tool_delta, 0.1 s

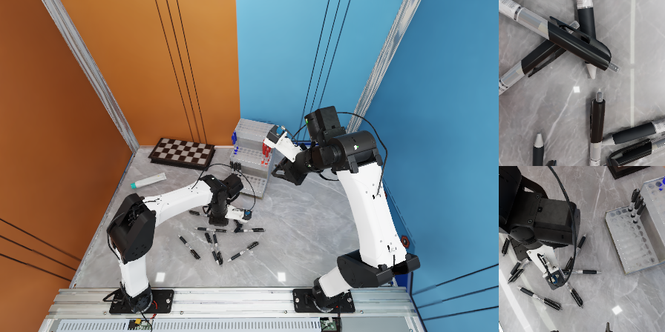R 81 481 390, -57 74 36, 56 3 83, 27. L -106 798 390, 1 100 4, -12 4 -99, 30. Camera 878, 0 76 65, 100 0 0

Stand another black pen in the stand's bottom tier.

R500500500500500500501 L491510504496497500501
